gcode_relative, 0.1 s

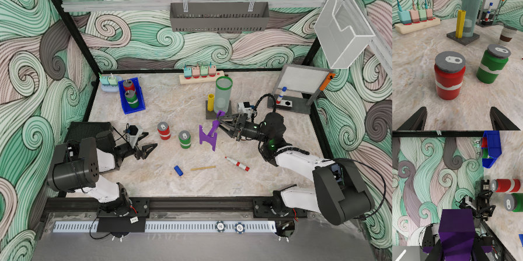R 262 -73 226, 34 94 0, 0 0 -100, 28. L 271 220 70, 57 -77 -28, -78 -62 12, 73. Camera -157 2 876, 51 2 -86, 0 -100 -2

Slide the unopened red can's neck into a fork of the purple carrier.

T1 G91 G1 X0.0 Y0.0 Z0.0 A0.0 B0.0 C0.0 S0.0
T2 G91 G1 X1.2 Y-0.5 Z-3.7 A0.3 B-0.4 C0.1 S74.1
